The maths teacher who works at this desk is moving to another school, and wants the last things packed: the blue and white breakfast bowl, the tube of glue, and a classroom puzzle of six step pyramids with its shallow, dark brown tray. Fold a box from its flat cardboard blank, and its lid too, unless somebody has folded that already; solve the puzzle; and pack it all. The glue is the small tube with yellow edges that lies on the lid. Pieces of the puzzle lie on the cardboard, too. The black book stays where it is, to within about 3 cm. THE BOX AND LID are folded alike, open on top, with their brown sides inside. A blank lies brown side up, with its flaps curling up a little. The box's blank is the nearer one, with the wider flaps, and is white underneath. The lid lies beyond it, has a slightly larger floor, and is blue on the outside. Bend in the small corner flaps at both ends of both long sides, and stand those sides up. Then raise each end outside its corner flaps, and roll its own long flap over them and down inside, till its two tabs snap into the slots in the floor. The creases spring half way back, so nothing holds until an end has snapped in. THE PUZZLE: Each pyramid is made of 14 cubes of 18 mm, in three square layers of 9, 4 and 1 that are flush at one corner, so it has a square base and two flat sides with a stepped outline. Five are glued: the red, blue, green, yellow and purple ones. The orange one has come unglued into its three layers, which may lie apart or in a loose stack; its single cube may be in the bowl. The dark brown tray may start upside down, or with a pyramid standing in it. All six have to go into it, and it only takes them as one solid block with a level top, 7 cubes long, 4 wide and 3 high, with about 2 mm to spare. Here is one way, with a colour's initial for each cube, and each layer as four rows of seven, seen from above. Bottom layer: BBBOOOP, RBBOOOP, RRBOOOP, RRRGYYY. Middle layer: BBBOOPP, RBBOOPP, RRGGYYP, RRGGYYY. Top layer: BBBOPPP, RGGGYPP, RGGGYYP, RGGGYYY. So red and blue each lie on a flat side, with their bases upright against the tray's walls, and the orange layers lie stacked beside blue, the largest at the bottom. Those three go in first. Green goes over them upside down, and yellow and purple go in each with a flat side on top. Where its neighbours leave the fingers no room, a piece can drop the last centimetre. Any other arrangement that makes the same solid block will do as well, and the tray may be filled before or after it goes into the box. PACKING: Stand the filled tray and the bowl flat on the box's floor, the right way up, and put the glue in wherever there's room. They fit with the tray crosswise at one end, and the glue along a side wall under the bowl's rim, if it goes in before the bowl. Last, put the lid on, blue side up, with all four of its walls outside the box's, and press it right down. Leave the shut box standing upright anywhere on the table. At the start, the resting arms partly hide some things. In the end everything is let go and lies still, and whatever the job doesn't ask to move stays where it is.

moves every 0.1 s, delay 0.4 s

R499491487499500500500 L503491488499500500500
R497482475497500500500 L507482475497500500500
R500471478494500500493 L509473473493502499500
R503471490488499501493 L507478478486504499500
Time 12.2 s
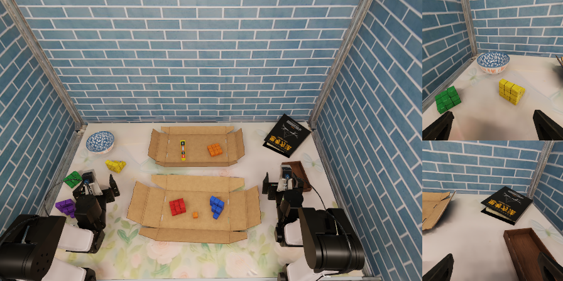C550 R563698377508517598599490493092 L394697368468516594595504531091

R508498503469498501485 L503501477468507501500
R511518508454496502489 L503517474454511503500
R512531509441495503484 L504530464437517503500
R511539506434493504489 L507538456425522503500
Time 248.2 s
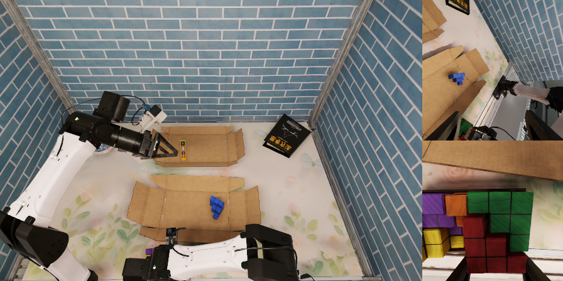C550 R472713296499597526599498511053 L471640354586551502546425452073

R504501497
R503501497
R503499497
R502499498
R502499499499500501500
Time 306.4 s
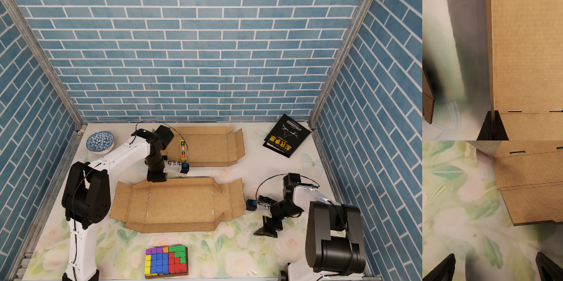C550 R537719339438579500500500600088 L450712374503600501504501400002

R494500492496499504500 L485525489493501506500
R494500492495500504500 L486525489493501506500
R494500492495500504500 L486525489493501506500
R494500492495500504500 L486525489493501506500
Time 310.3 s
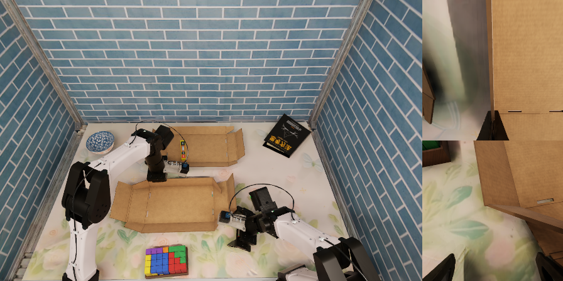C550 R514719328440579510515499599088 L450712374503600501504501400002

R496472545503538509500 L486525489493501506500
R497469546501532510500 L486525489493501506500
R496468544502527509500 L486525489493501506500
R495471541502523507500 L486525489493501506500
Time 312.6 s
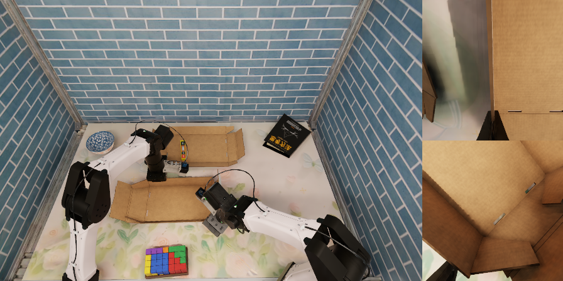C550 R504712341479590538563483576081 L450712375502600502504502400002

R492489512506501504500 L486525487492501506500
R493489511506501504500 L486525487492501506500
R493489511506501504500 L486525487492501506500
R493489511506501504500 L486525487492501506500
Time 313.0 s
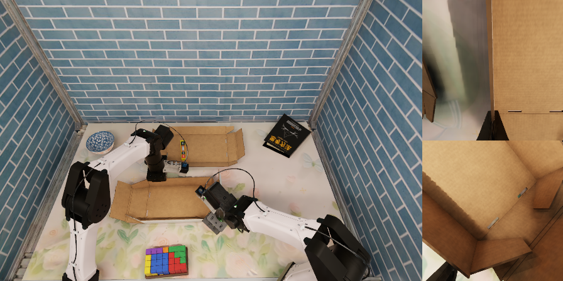C550 R504711344480588543564479574081 L450712375502600502504502400002

R493489511506501504500 L486525487492501506500
R493489511506501504500 L486525487492501506500
R493489510506501504500 L486525487492501506500
R493489511506501504500 L486525487492501506500
R493490510505501505500 L486525487492501506500
R493490510505501505500 L486525487492501506500
R492490509505501505500 L486525487492501506500
R492490509505501505500 L486525487492501506500
R492490509505501505500 L486525487492501506500
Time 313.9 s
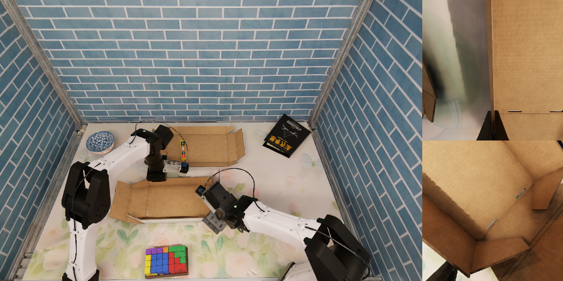C550 R504711344480588543564478574081 L450712375502600502504502400002

R492490509505501505500 L486525487492501506500
R492490509505501505500 L486525487492501506500
R492490509505501505500 L486525487492501506500
R490490510511492498500 L486525487492501506500
R489490511517483491500 L486525487492501506500
R488490509519474490494 L486525487492501506500
R487490506517468492494 L486525487492501506500
R487493504512464494489 L486525487492501506500
R486497501507461494492 L487525487492501506500
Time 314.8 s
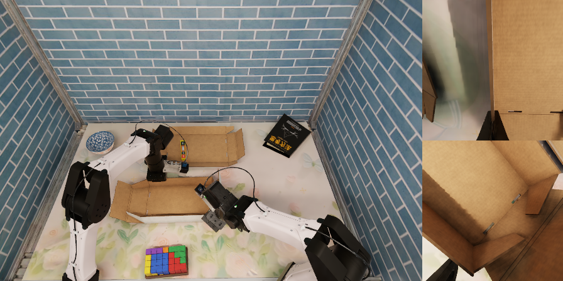C550 R503708347479584550560471574081 L450712375502600502504502400002

R484503498498460494494 L486525487492501506500
R483508494491460494500 L486525487492501506500
R483513489486468494500 L487525487492501506500
R485519484483476494500 L486525487492501506500
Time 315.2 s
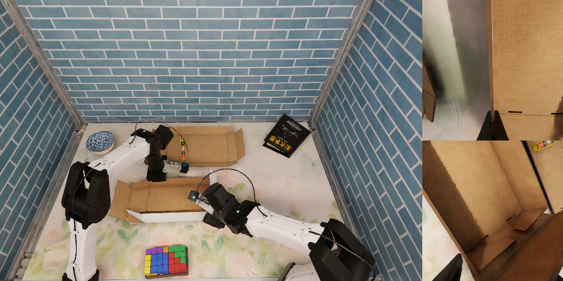C550 R499705349468578554534456583069 L450712375502600502504502400002

R489522474486487496500 L486525487492501506500
R494524468490496497500 L487525487492502506500
R497521464493502498504 L487525487492502506500
R502522462493505498500 L487525487492501506500
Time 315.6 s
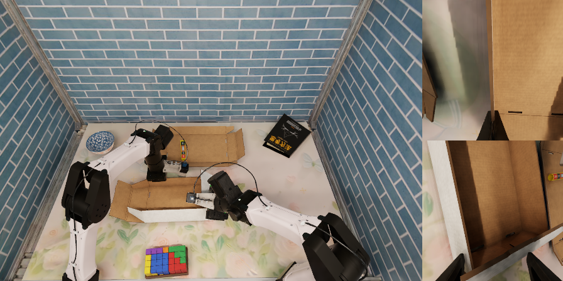C550 R495706351459582540507459591068 L450712375502600502505502400002

R507519469491505497500 L487525487492502506500
R510517478491505497500 L487525487492502506500
R509519482489502496500 L487525487492502506500
R509520481488500495500 L487525487492501506500
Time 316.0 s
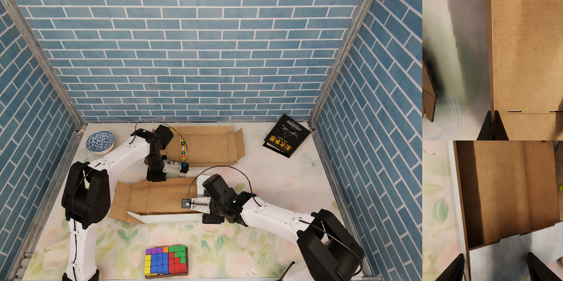C550 R491708346457581540505458591070 L450712375502600502505502400002

R509520481489499495500 L487525487492502506500
R509520481489499495500 L487525487492502506500
R509520481489499495500 L486525487492501506500
R509520480489499495500 L486525487492501506500
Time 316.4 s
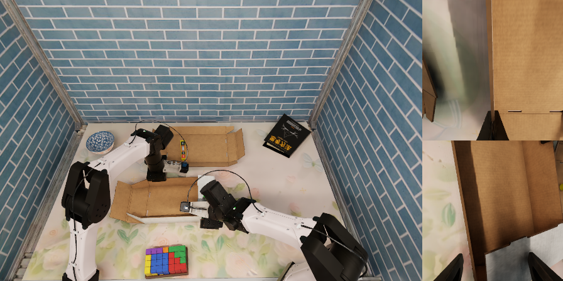C550 R491708345457581541509459591070 L450712375502600502505502400002

R509520481489499495500 L487525487492502506500
R509520481489499494500 L486525487492502506500
R509521481489499494500 L487525487492502506500
R509520481489499494500 L487525487492501506500
R509520481489499495500 L486525487492501506500
R509520481489499494500 L487525487492502506500
R509520481489499494500 L487525487492502506500
R509520481489499494500 L487525487492502506500
R509520481489499494500 L487525487492502506500
R509520481489499494500 L487525487492502506500
R509520481489499494500 L487525487492501506500
R509519482490498495500 L487525487492501506500
R508515485492499495500 L487525487492502506500
R508513487493499496500 L486525487492502506500
R508513487493499496500 L486525487492501506500
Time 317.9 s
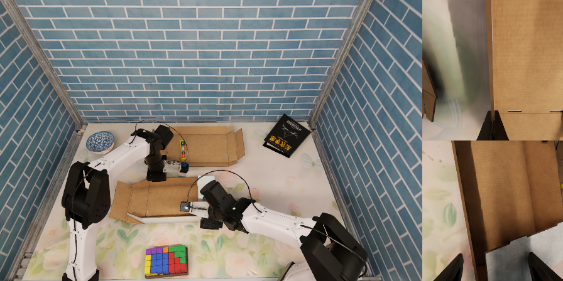C550 R491709344458582539509461591070 L450712375502600502505502400002

R508513488493499496500 L487525487492501506500
R508513488494499496500 L487525487492502506500
R508512488494499496500 L487525487492502506500
R508512488494499496500 L487525487492502506500
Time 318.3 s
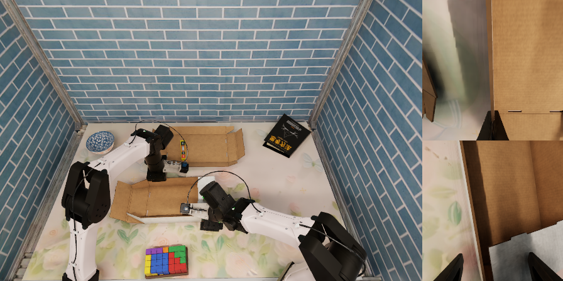C550 R491710343458583538509462592070 L450712375502600502505502400002

R508512488494499496500 L487525487492502506500
R508513488494499495500 L487525487492502506500
R508512488494499495500 L494513496497500504490
R508511490494499496500 L501501504502499501498
R507511491495499496500 L507495506504499499498
R507510492496499497500 L512489508505499497498
R507509493496499497500 L511489508505498497514
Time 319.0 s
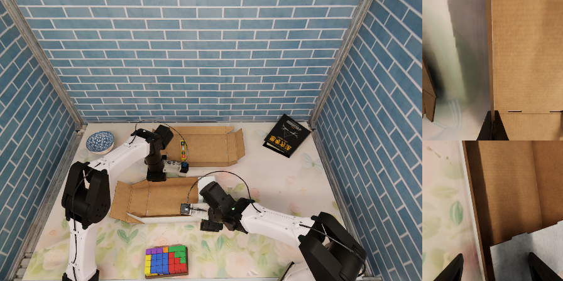C550 R492710342459583537509463593070 L450712375502600502505502400002

R506509493496499497500 L510491508505498497512
R505508494497499497500 L507494506503498497509
R505507495497499497500 L505496504502498498500
R505507495497499497500 L504496504502499498500
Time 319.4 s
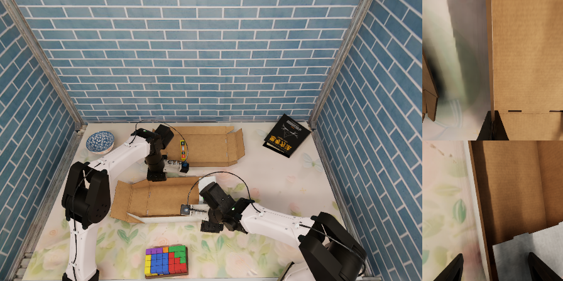C550 R492711341459584536508465593070 L451710376503600504504504400004

R505507495497499497500 L504497503
R505507495497499497500 L503498502502499498512
R505507494497499497500 L503498502502499498512
R505507495497499497500 L503498502501499498507
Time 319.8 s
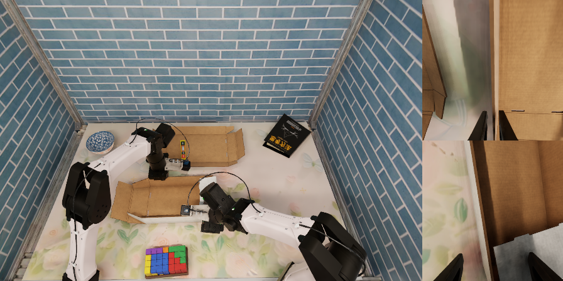C550 R492711341459584535508465593070 L452710377503600505505505400014

R505507495497499497500 L503498501
R505506496497500498500 L503498501
R505506496498500498500 L503498501
R505505496498500498500 L501481498500499499500
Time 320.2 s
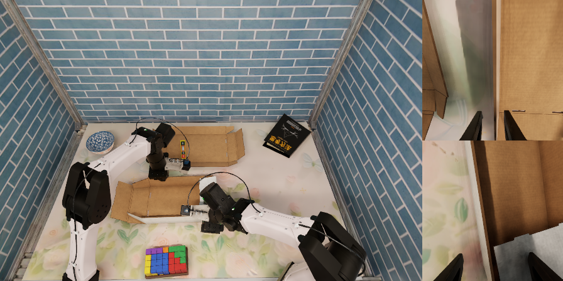C550 R492711341459584535508465593070 L452709377504600506505506400025

R505505496498500498500 L500465494498499500500
R505505496498500498500 L506458493498494499500
R505505496498500498500 L511462489496488499500
R505505496498500498500 L532481485495470496510
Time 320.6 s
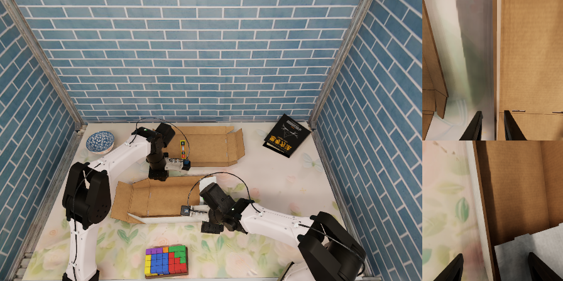C550 R492712341459585535508465594070 L452709377504600506505505400026

R505505496498500498500 L551495485494454493510
R504505497 L565506484494440491514
R503503498 L570508486495431489509
R502502499 L566505487496425490513
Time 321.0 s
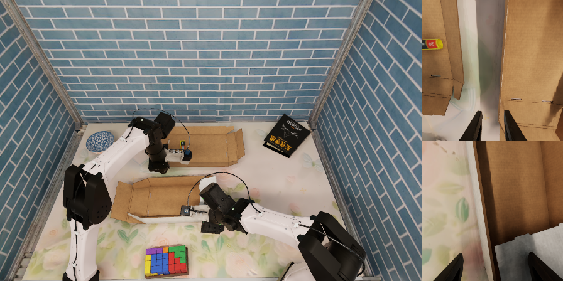C550 R492712341459585534508466594070 L456695378506599509515508401030

R502501500 L563502490498422491509
R502501500 L560502492499422490514
L556504491498424491509
L537512494498440495505
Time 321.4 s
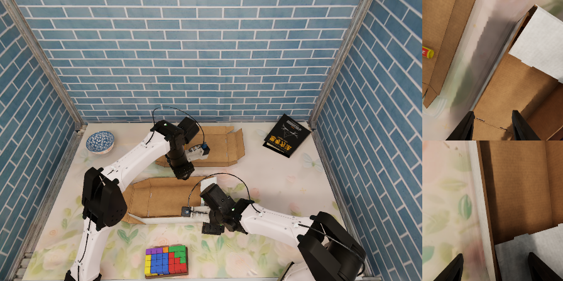C550 R493712340460586533507467594070 L479697372510599508565500424047

L520517500498455498500
L500523502498472501500
L494522507501482501500
L494522508503490501500
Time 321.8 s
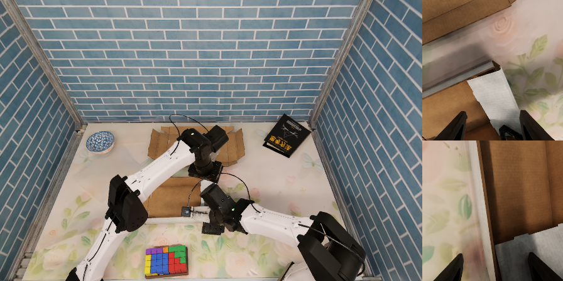C550 R493712340460586533507467594070 L502698368515598514597488480061

L498511511506494498500
L503502514508496496493
R495495505 L503504514507497497493
R495494505503500502500 L506505514507497498484
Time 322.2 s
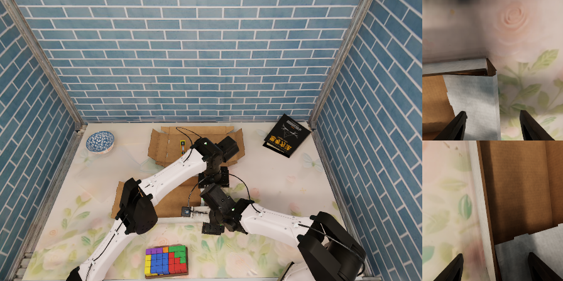C550 R493713340461586532507468594070 L501711365507599509600493501061

R494494506503500502500 L507506514507497499485
R495494506503500502500 L504505511505498501484
R495494506503500502500 L499505508503498504485
R495493507503500502500 L498505507503498505484
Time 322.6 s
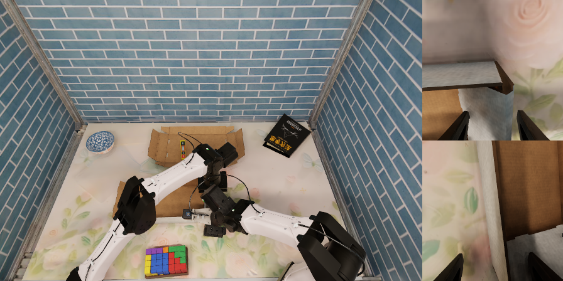C550 R495714338463588531506469595070 L501714365507599510600493503049

R495493507503500503500 L496505504502498505484
R494493507503500503500 L495506503502499506484
R494493506503500503500 L495507503502499506487
R493493506503500503500 L495506503502499505490
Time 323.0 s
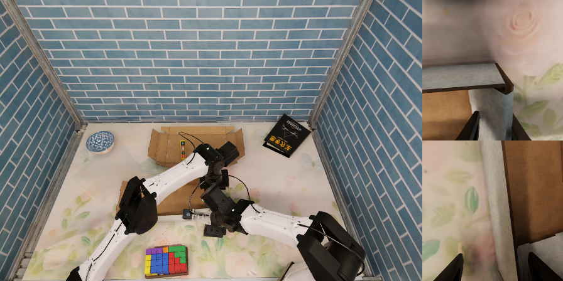C550 R495715338463588530506470595070 L503714368508599513599491504025

R494493506503500503500 L496506502501499504491
R494493506503500503500 L497506503501499503493
R494493506503500503500 L499506504501499502495
R494493506503500503500 L499506503501499501495
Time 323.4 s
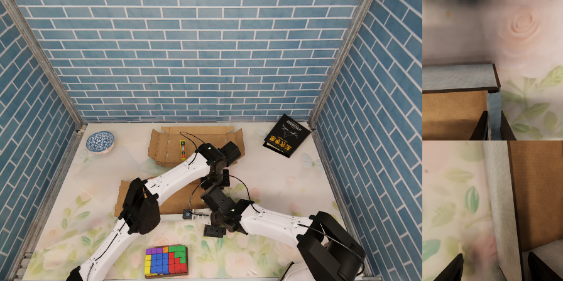C550 R495715338463588530506470595070 L503714368505599514600494505009

R494493506503500503500 L499506503
R494493506503500502500 L496509503500499502492
R494493506503500502500 L494511502
R495494505503500502500 L494511503
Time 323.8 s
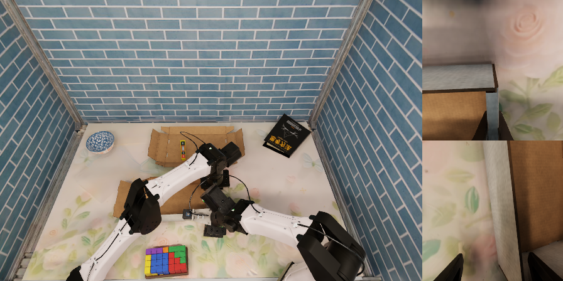C550 R495715338463588530506470595070 L502714368504599514600496505009

R495494506503500502500 L495511502
R496494506503500502500 L496511501
R497494505 L496511501
R497495505 L495511501
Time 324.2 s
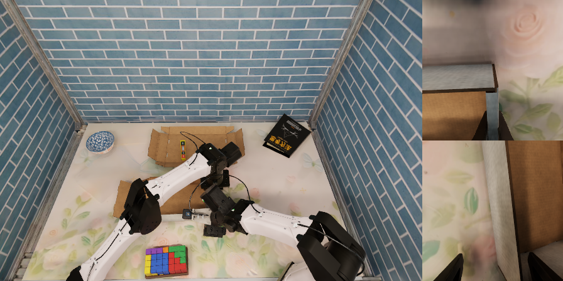C550 R494714338462587531506469595070 L502714368504599514600496505009

R497495504 L495511501
R497495504 L496511500
R497495504 L495511500
R497495504 L495511500
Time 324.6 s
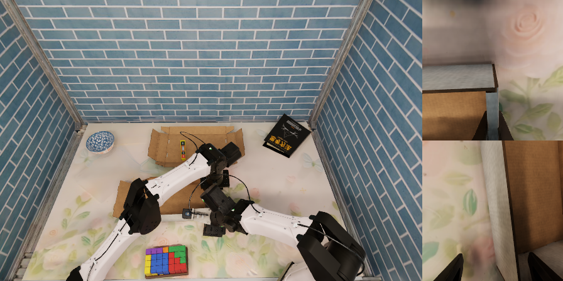C550 R494714339462587531506469595070 L502714368504599514600496505009

R497495504 L495511501
R497495504 L495511501
R498496503 L496511500
R498496503 L496511501
R498496503 L496511501
R499497503 L496511501
R499497502 L496511501
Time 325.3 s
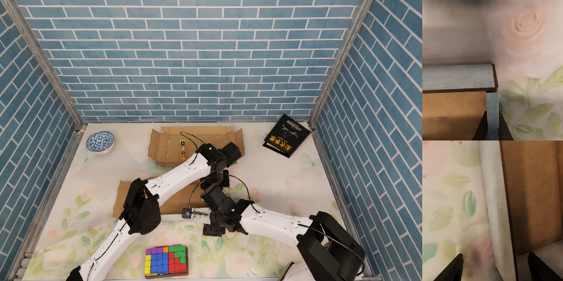C550 R494714339461587532506468595070 L502714368504599514600496505009

R499497502 L496511501
R499497502 L496511501
R499497502 L496511501
R499497502 L496511501
R499497503 L496511501
R500497503 L496511501
R499497503 L496511501
R499497502 L496511501
R499497502 L496511501
R499497502 L502504501500499501504
R499497502 L508496501502498500500
R499497502 L508496503502498499514
R499497503 L505497502502498500513
R499497503 L501501500501499501509
R499497502 L499503500
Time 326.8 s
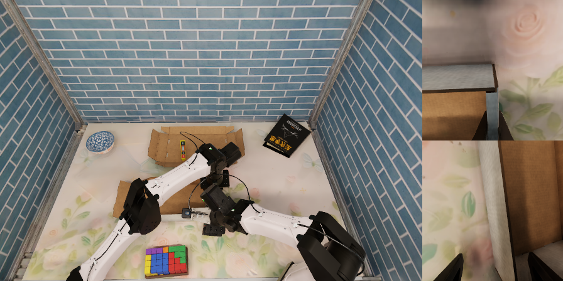C550 R494714339461586532506468595070 L503714368503599514600496505009

R499497502 L498505500
R499497502 L498505500
R500497503 L499504501501499502513
R500497503 L499503501501499501513
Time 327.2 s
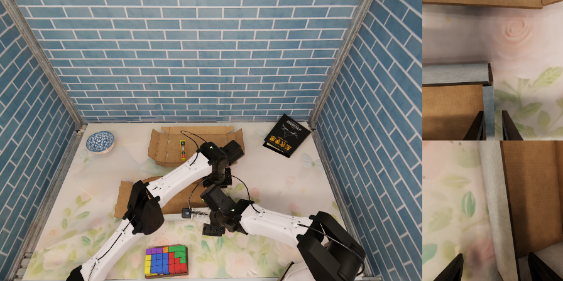C550 R494714339461586532506468595070 L505712369506599516600493506021

R499497503 L499503501501499501507
R499497502 L499503501
R499497502 L499503501
R499497502 L499503501
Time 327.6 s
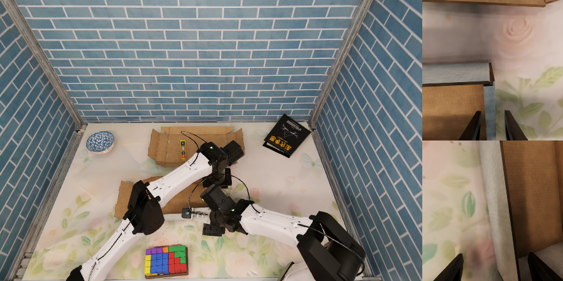C550 R494714339461586532506468595070 L505712368505599515600494506033

R499497502 L499481501504500498500
R499497502 L500458501506500495500
R499497502 L493446503507500494500
R499497502 L486436506508500492500
R496496505495499492494 L468442509504500496495
R493496507489498484494 L453455513499501500495
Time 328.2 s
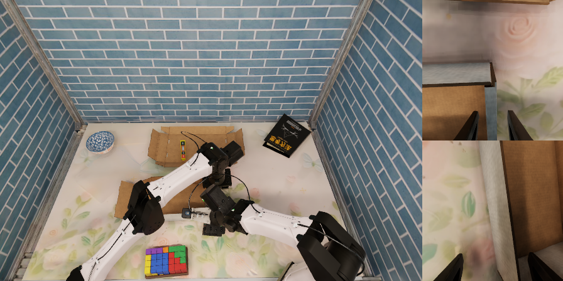C550 R494714339461586532506468595070 L504713368504599514600495506033

R493501505483497476488 L435480518495501504491
R503513494478497470489 L423498517492501507494
R514521483473496466488 L420499512493503506491
R518521479471496465489 L427491515498504501493
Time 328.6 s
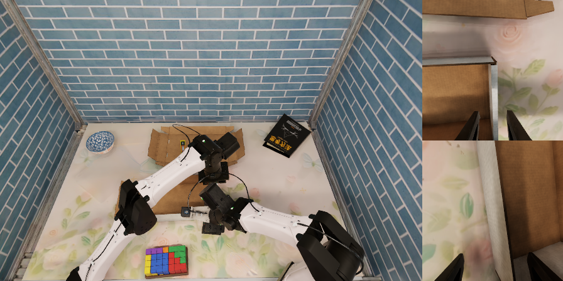C550 R490710343463588531505469595066 L499697369510598518599488506029

R520516478478497473488 L431487517501505499491
R522512476484498481488 L431487518502505498494
R523508476489498487488 L430489518502505499493
R518506481492498491488 L428492515500506500500
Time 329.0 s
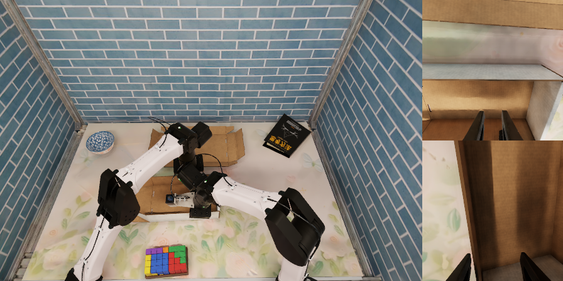C550 R485711347485598514497485599049 L473701373501600504599499510017

R512506486494498493488 L427494512499506501494
R510505488495499494488 L426495508497506501495
R509505489496499495488 L450494503498506501500
R508505490496499495488 L474492498500506501500
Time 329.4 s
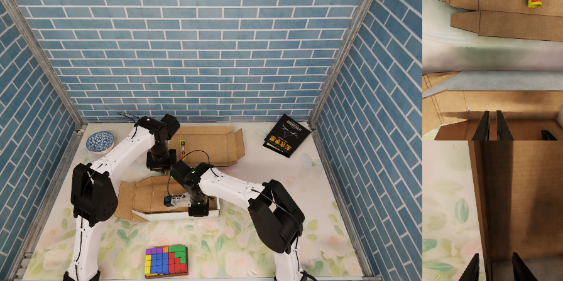C550 R488713344496600505495495600031 L449700378501600501599499511006

R508505490496499495490 L494491495501507501500
R508505490496499495492 L501491494501506500500
R508505490496499495494 L499491494501504500500
R507505490496499495495 L498491495
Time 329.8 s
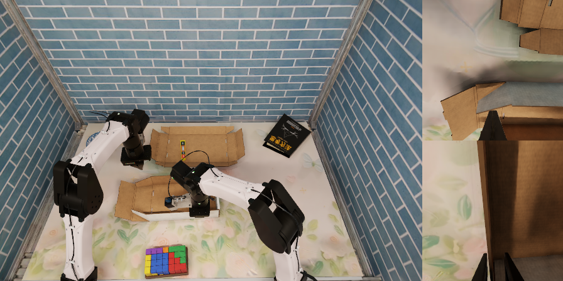C550 R488713344497600505495495600014 L430701381501600498599500511000

R509507489495500496500 L498492497502502501500
R510508488494501496500 L499493498502502502500
R510508488494501496500 L499493498502502502500
R510508488494501496504 L499493498502502502500
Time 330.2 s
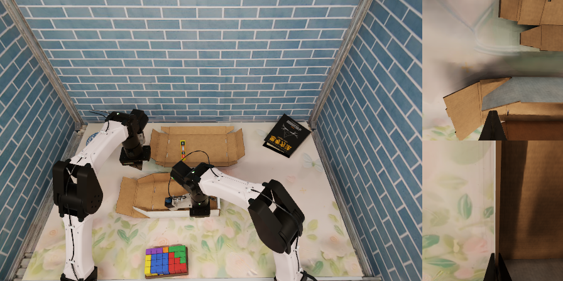C550 R488713344497600504495495600002 L431701381501600498600499508000

R510508488494501496500 L498493499
R510508488494501496500 L498493499
R510508488495500496500 L497493499
R510508488495500496500 L497493499
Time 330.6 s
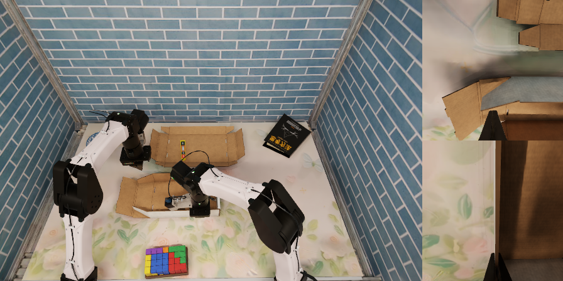C550 R488713344497600504495495600002 L431701381501600498600499507000

R510508488495500496500 L497493499
R509508489495500496500 L497493499
R509508489495500496500 L497493499
R509508489495500496500 L497493499
R509508489495500496500 L497493499
R509508489495500496500 L497493499
R509508489495500496500 L498494499
R509508489495500496500 L498494499
R509508489495500496500 L499496499
R509508489495500496500 L499498499
R509508489495500496500
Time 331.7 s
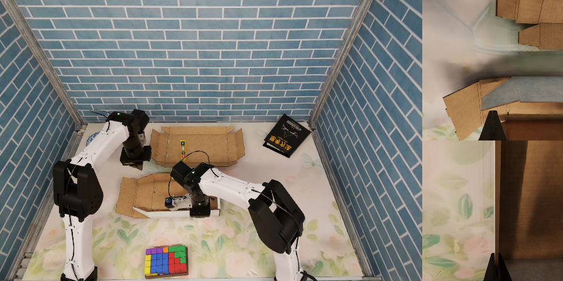C550 R488713344497600504495496600002 L431700381500600498600500506000

R509508489495500496500
R508513492496499495490 L509505509502499499500
R507518495497498494498 L518510519504499498500
R507517495497498494499 L517527516503499498500
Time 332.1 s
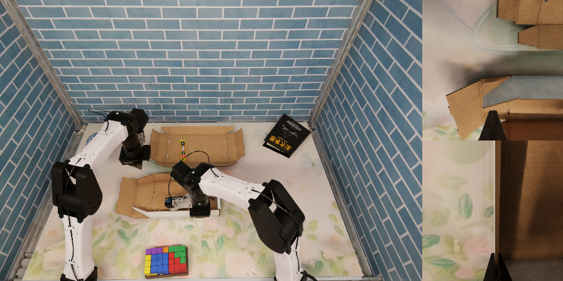C550 R488713344497600504495496600002 L431699381500600499600500506000

R507517495497499494499 L512546510500498499500
R507517495497499494499 L504551499497497500500
R507517495497499494499 L502543496499497499500
R507517495497499494499 L504527490502497498500
R507517495497499494499 L506514483503497498500
R507517495497499494499 L507501477505498498500
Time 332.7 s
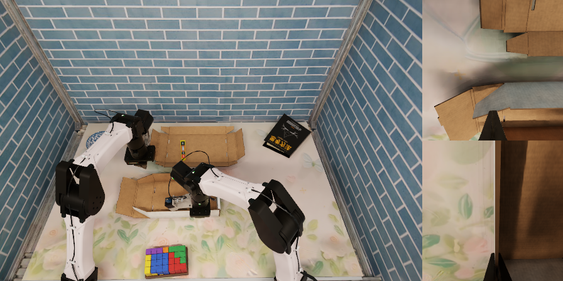C550 R488713344497600504495496600002 L434706382500600500600500504000

R507517495497499494499 L509496476505498497500
R507517495497499494499 L507479487504498497500
R507517495497499494499 L504462500503497498500
R507517495497499494499 L503463492500497499500
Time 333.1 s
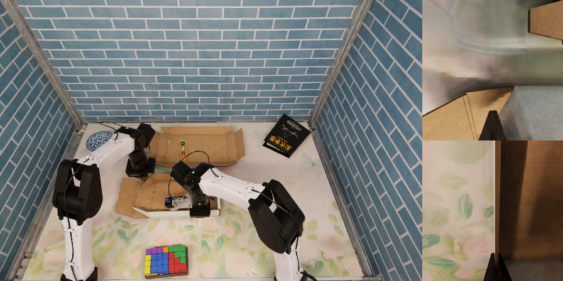C550 R488713344497600504495496600002 L434713374499600498600501505000

R507517495497499494499 L501470475497497500500
R507517495497499494499 L501487450496497500500
R507517495497499494499 L503498438497498499500
R507517495497499494499 L504504432498497499500
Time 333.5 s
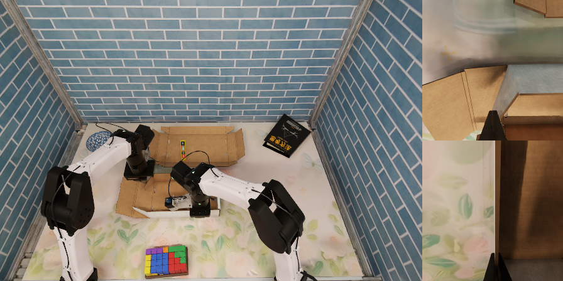C550 R488713344497600504495496600002 L436704372501600504600499504000

R507517495497499494499 L507504437501497498500
R507517495497499494499 L507508449502496498500
R507517495497499494499 L507513457501495497500
R507517495497499494499 L505528477500495498500
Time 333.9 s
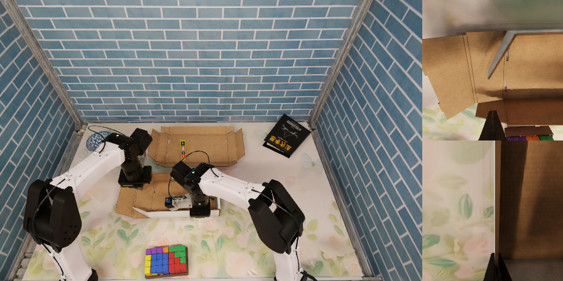C550 R488713344497600504495496600002 L436700353500600500600500503000

R507517495497499494499 L504540491499495499500
R507517495497499494499 L502541507499495499500
R507517495497499494499 L502536517500496498500
R507517495497499494499 L504520532502497498500
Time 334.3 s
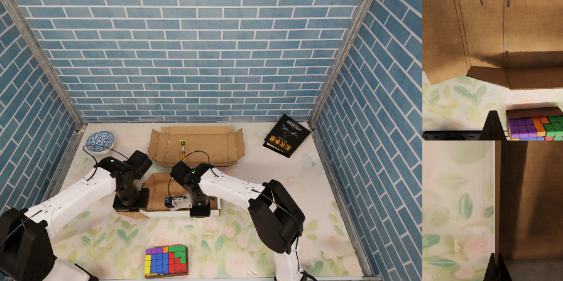C550 R488713344497600504495496600002 L437702335500600501600500503000

R507517495497499494499 L504508542503498497500
R507517495497499494499 L503502544502499498500
R507517495497499494499 L501500542
R507517495497499494499 L501483524
